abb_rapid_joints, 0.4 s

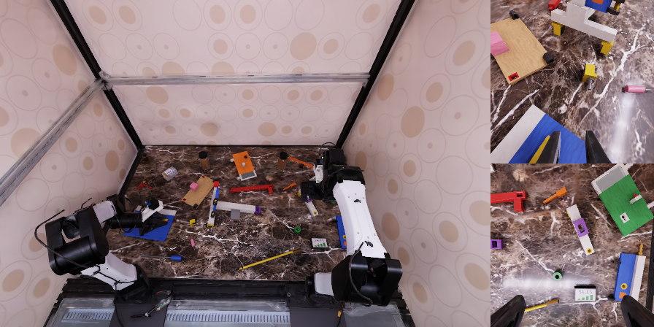R joints -4 79 78 -70 -1 -4, 292 -322 208, 33 0 -94, 0 -100 0, 93. L joints 27 93 44 -49 51 94, 253 287 67, 30 -73 -62, -90 -42 6, 26. Camera -121 -72 885, 64 2 -77, 2 -100 -1
T_ROB_R: MoveAbsJ [-4.0,78.7,77.9,-70.0,-0.9,-4.1], vmax, fine, tool0;
T_ROB_R: g_MoveTo 93.4;
T_ROB_L: MoveAbsJ [26.6,92.5,44.2,-48.8,51.2,94.4], vmax, fine, tool0;
T_ROB_L: g_MoveTo 26.4;

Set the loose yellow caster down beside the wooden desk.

T_ROB_L: MoveAbsJ [25.2,98.0,42.2,-49.2,56.7,106.8], vmax, fine, tool0;
T_ROB_L: g_MoveTo 26.1;
